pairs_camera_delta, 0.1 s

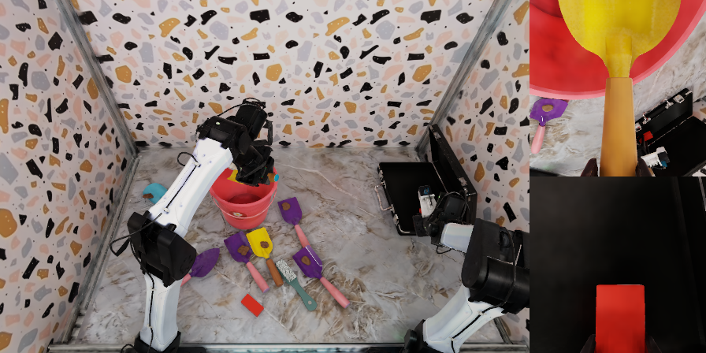R 529 141 976, 31 -1 95, 93 -21 -31, 29. L 7 1 803, 41 37 83, 36 -90 23, 21. Camera 876, 0 -65 -76

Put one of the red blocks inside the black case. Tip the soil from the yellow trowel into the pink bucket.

R: position x=-5 y=+13 z=+9 rotation rx=-0.5 ry=-1.4 rz=-0.8 grip=-29 | L: position x=+3 y=-2 z=+38 rotation rx=-6.4 ry=+2.2 rz=-6.9 grip=-21
